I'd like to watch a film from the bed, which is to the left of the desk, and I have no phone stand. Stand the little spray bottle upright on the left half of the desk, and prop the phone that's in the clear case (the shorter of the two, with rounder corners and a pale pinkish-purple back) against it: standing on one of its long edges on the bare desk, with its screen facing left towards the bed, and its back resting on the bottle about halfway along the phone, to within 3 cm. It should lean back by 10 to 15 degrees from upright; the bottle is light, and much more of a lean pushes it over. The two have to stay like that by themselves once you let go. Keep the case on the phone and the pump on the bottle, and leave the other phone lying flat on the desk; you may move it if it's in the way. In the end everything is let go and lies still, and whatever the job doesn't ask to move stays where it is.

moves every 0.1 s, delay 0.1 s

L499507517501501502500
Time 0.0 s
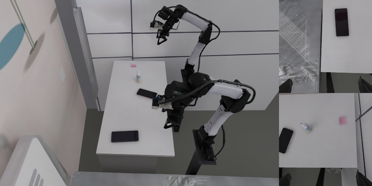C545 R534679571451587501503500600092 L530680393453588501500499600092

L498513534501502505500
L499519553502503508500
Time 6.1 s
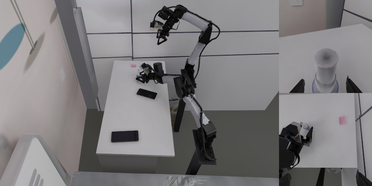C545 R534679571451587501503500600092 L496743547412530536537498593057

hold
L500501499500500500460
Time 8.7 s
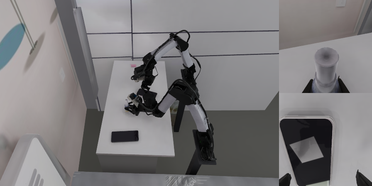C545 R517747514501600501536498593092 L478742467411529534535497594031

R497498489 L504506499
R497499490 L503505499
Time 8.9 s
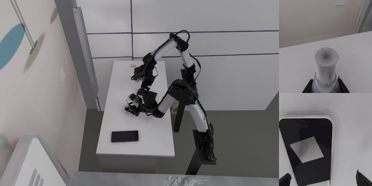C545 R517747514502600501537498593092 L478743467411530534535497594031

R497499490 L503505499
R497498491 L503505499
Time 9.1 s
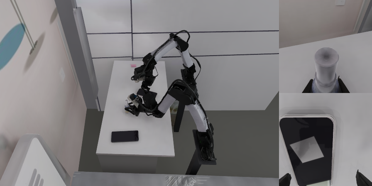C545 R517747513501600501537499593092 L478743467411530534535497594031

R497498495 L503505499
R498499497 L503505499
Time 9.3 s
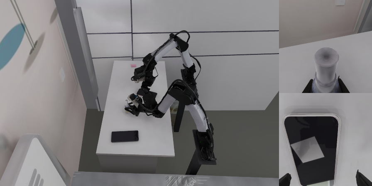C545 R517747512501600500537499593092 L478743467411530534535497594031

L503504499
L503504499
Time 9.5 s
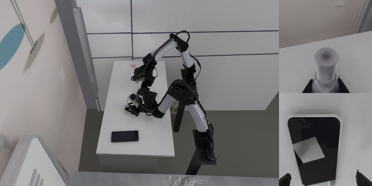C545 R516746511500600500537500593092 L478743467411529535536497593031

L503504499
L502504499
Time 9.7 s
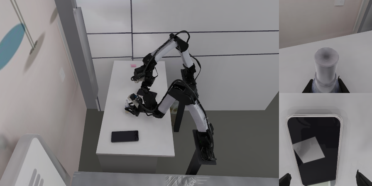C545 R516746511500600500537500593092 L478743467411529535536498593031

L502504499
L502504499
L502504499
L502503499
R496499495499499500500 L502504499
R493499491 L501503499
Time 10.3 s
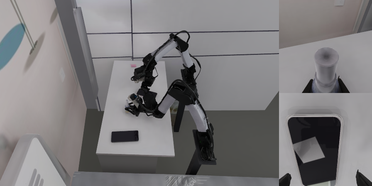C545 R516746511500600500537500593092 L478743467411529535536498593031

R496504493 L501503499
R502508498 L501503500
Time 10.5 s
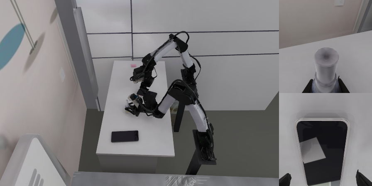C545 R514746509499600499536502593092 L478743467411529535536498593031

R504511502 L501503500
R505514503 L501503499
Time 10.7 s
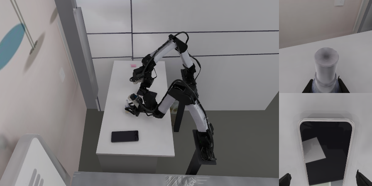C545 R513747508498600498536503593092 L478743467411529535536498593031

R508517505502499497500 L501502499
R511520506502499496500 L501502500
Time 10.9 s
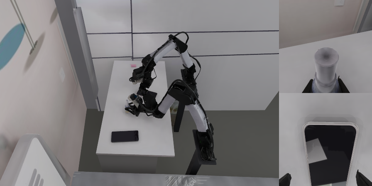C545 R512748508497600497536504593092 L478743467411529535536498593031

R512521507502499496500 L501502500
R512520507502499496500 L501502500
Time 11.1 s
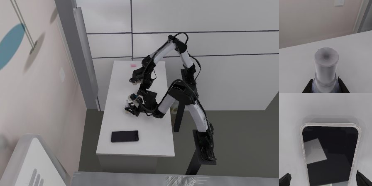C545 R513750508496600497536504593092 L478743467411529535536498593031

R511520507503499496500 L501502500
R511520506503499496500 L501502500
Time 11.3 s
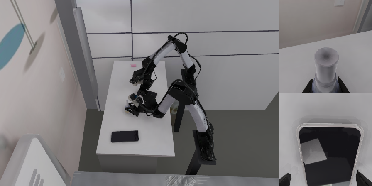C545 R513752508497600497536504593092 L478743467411529535536498593031

R511517506503499496500 L501502500
R511517507503499496500 L501502500
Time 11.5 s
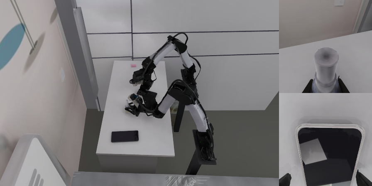C545 R513752508497600497536504593092 L478743467411529535536498593031

R511517507503499496500 L501502500
R511517507503499496500 L501502499
R511517507503499496500 L501502499
R511517507503499496500 L501502500
R511517507503499496500 L501502500
R511517507503499496500 L501502499
R507505504502499497500 L501502500
R502493501501500498500 L501502500
R505493503502500497500 L501502500
R507493504502499497500 L501502500
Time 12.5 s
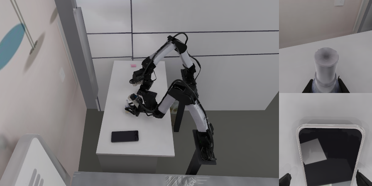C545 R512751508497600497536503593092 L478743467411529535536498593031

R507497504502499497500 L501502500
R506498503
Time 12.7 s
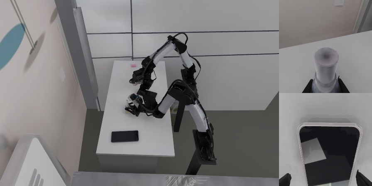C545 R513750508498600498536502593092 L478743467411529535536498593031

R504497503 L501502500
R504498503 L501502500
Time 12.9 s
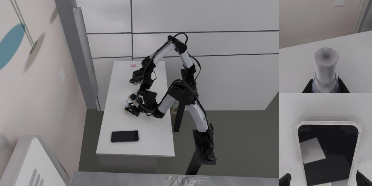C545 R513750508498600498536502593092 L478743467411529535536498593031

R503498503 L501502500
R503498503 L501502499
R502498502 L501502500
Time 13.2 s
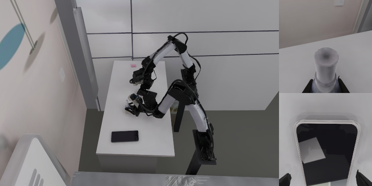C545 R514750508500600499536501593092 L478743467411529535536498593031

R501498501 L501502500
R500498501 L501502500
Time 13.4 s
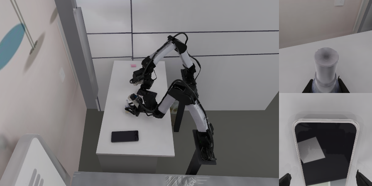C545 R514750508500600499536501593092 L478743467411529535536498593031

R500498501 L501502500
R500498501 L501502500
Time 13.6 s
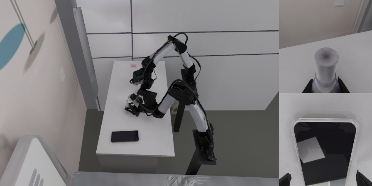C545 R514750508500600499535501594092 L478743467411529535536498593031

L501502500
L501502499
L501502500
L501502500
L501502500
L501502500
L501502500
R501502502 L501502499
R503506503500501501500 L501502500
R505510504 L501502500
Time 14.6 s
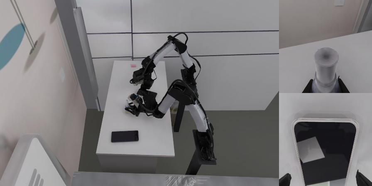C545 R514750509500600499535501594092 L478743467411529535536498593031

R505513504 L501502500
R504513504 L501502500
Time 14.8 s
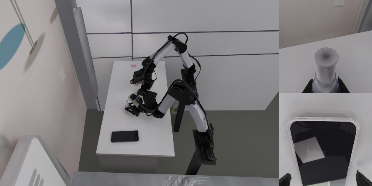C545 R515752509500600499535501594092 L478743467411529535536498593031

R503514503 L501502500
R503511503 L501502500
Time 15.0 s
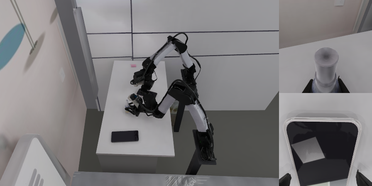C545 R515753509499600499535501594092 L478743467411529535536498593031

R503509503 L501502500
R503508503 L501502500
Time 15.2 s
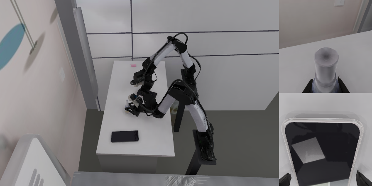C545 R515754509499600499535502594092 L478743467411529535536498593031

R504508504 L501502500
R504508504 L501502499
R504507504 L501502500
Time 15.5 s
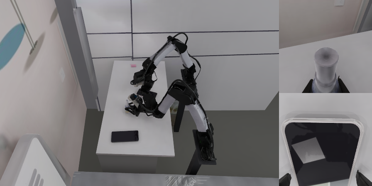C545 R515754509499600499535501594092 L478743467411529535536498593031

R502505503 L501502500
R502505503 L501502500
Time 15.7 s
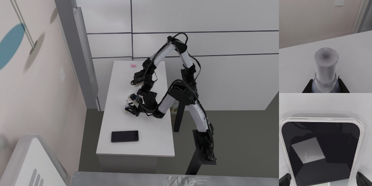C545 R515754509499600499535501594092 L478743467411529535536498593031

R502505503 L501502500
R502505503 L501502500
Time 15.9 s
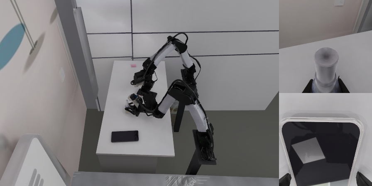C545 R515754509499600499535502594092 L478743467411529535536498593031

R502505502 L501502500
R502505502 L501502500
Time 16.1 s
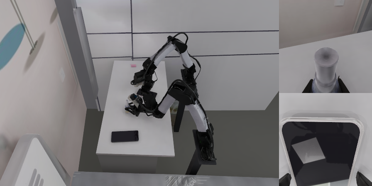C545 R515754509499600499535502594092 L478743467411529535536498593031

R502505502 L501502500499500500540
R502505503 L501501500499500500540
R502505502 L516491494500500500536
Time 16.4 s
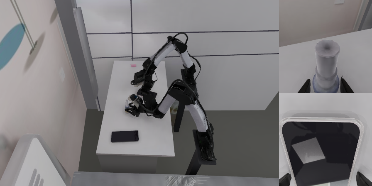C545 R515754509499600499535502594092 L479746466412533535536499593055

R502505503 L525469492503500505507
R502505503 L530457492499501509500
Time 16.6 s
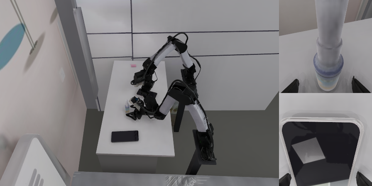C545 R515754509499600499535502594092 L486752462414540533536500593076

R502505502 L524443496495503515500
R502505503 L516442506487504520500
